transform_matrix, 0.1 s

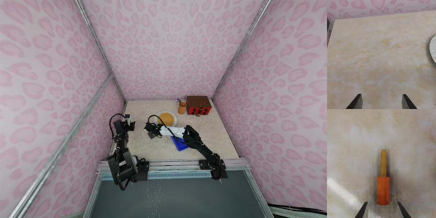R 275 191 24, 35 27 -90, 62 -78 1, 32. L 334 368 151, 86 -16 -48, -17 -99 1, 42. Camera -134 87 887, 64 -1 -77, -2 -100 -1
right matrix: 0.698 0.623 0.352 0.275 0.563 -0.782 0.268 0.191 0.442 0.011 -0.897 0.024; gripper: 0.032
left matrix: 0.475 -0.171 0.864 0.334 -0.069 -0.985 -0.157 0.368 0.878 0.014 -0.479 0.151; gripper: 0.042

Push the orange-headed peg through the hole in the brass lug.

right matrix: 0.700 0.610 0.372 0.287 0.536 -0.793 0.291 0.200 0.472 -0.004 -0.881 0.026
left matrix: 0.474 -0.171 0.864 0.334 -0.070 -0.985 -0.157 0.368 0.878 0.014 -0.479 0.151; gripper: 0.043
